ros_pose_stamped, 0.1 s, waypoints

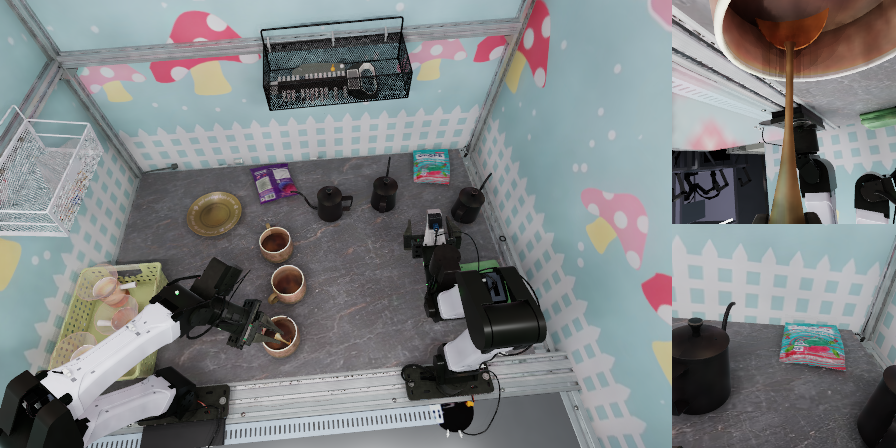R 363 -318 141, 99 -11 -10, -9 -99 15, 94. L 103 78 138, -22 -74 -64, 91 -38 13, 16. Camera -137 -48 933, 55 -3 -84, -8 -100 -2
right_pose: {position: {x: 0.3633, y: -0.3181, z: 0.1411}, orientation: {x: 0.742, y: 0.014, z: 0.665, w: 0.085}}
right_gripper: {position: 0.0936}
left_pose: {position: {x: 0.1027, y: 0.0783, z: 0.1385}, orientation: {x: 0.769, y: 0.479, z: -0.319, w: 0.280}}
left_gripper: {position: 0.0164}

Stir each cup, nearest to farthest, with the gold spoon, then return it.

right_pose: {position: {x: 0.3634, y: -0.3180, z: 0.1411}, orientation: {x: 0.742, y: 0.014, z: 0.665, w: 0.085}}
left_pose: {position: {x: 0.1013, y: 0.0921, z: 0.1391}, orientation: {x: 0.769, y: 0.487, z: -0.301, w: 0.284}}
left_gripper: {position: 0.0000}
